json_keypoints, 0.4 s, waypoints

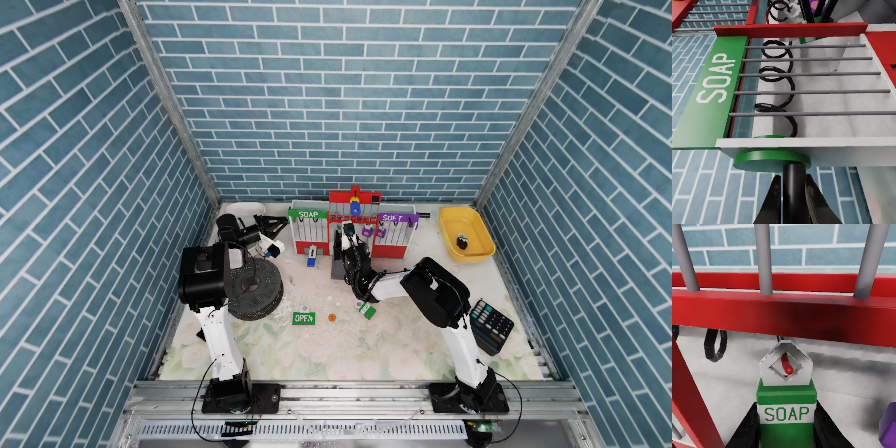R 474 26 134, 98 19 -6, 19 -98 0, 35. L 494 229 167, 49 -87 -1, -1 0 -100, 17. Camera -126 60 893, 64 -1 -77, 0 -100 1
{"right": {"points": [356.6, 3.6, 140.7, 468.9, 53.5, 133.5, 479.4, -0.7, 133.7]}, "left": {"points": [435.3, 333.8, 168.1, 493.4, 228.9, 148.9, 493.7, 228.8, 185.8]}}

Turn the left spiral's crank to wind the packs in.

{"right": {"points": [356.6, 3.6, 140.7, 472.2, 36.2, 133.6, 476.1, 16.6, 133.6]}, "left": {"points": [436.4, 336.7, 174.5, 487.6, 228.3, 158.2, 487.7, 228.2, 190.2]}}
